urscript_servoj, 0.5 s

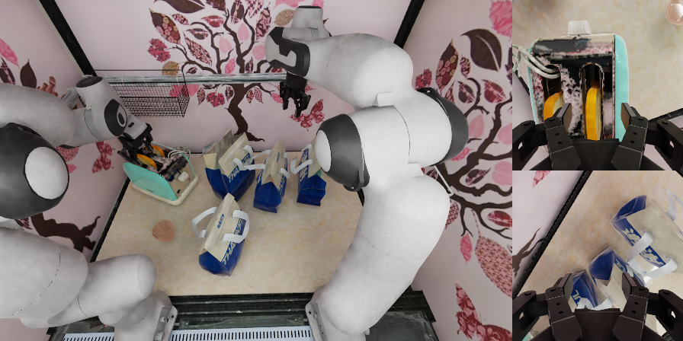R joints 34 11 -28 -94 8 103 14, 604 -201 370, -2 5 -100, -82 -58 -1, 58. L joints 14 -8 -4 -136 -6 134 85, 500 378 249, 11 -4 -99, -89 45 -12, 58. Camera -133 -54 881, 65 -1 -76, -2 -100 -1
servoj([0.5959, 0.1937, -0.4918, -1.6376, 0.1413, 1.7925, 0.2469]) # right
rq_move(81) # right
servoj([0.2360, -0.1336, -0.0673, -2.3684, -0.1029, 2.3355, 1.4895]) # left
rq_move(81) # left

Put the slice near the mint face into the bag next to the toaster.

rq_move(82) # right
servoj([0.2454, -0.0187, -0.0677, -2.1963, -0.0135, 2.1929, 1.4313]) # left
